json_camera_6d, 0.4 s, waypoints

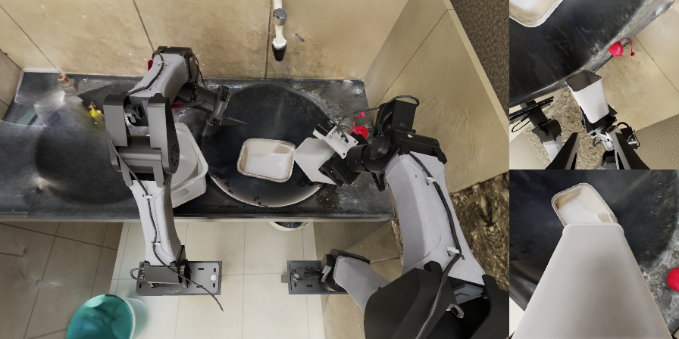R 195 -23 641, -29 0 96, 68 -70 21, 70. L -25 -141 672, 89 30 33, 39 -89 -24, 34. Camera 701, 2 -40 -92
{"right": {"position": [0.195, -0.023, 0.641], "rotation": [-0.667, -0.717, -0.204, 0.684, -0.698, 0.213], "gripper": 0.070}, "left": {"position": [-0.025, -0.141, 0.672], "rotation": [-0.219, -0.345, 0.913, 0.390, -0.888, -0.242], "gripper": 0.034}}

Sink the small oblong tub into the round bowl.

{"right": {"position": [0.163, -0.063, 0.629], "rotation": [-0.661, -0.480, -0.577, 0.565, -0.824, 0.038], "gripper": 0.065}, "left": {"position": [-0.025, -0.141, 0.672], "rotation": [-0.219, -0.345, 0.913, 0.390, -0.888, -0.242], "gripper": 0.035}}
